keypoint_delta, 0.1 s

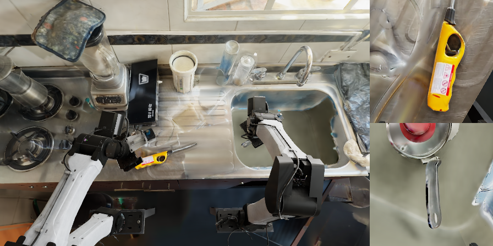R 295 810 266, 28 95 15, 46 0 -89, 66. L -171 710 166, 26 95 16, 47 1 -88, 72. Camera 841, 0 93 37, 100 0 0

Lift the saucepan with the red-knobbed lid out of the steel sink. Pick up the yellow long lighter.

R500528501505499504506497494 L511511500495498489514502489
